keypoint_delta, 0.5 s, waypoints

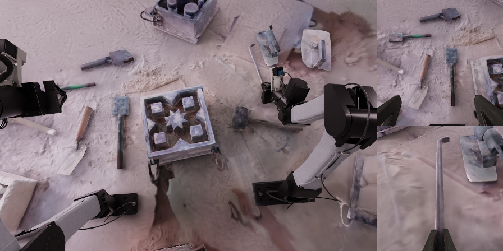R 331 760 406, -21 55 81, 97 1 25, 11. L -348 425 194, -4 87 49, 99 -1 10, 92. Camera 773, 0 96 28, 100 0 0

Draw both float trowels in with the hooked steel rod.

R500498502460499490536499510 L500500500500499500500499500
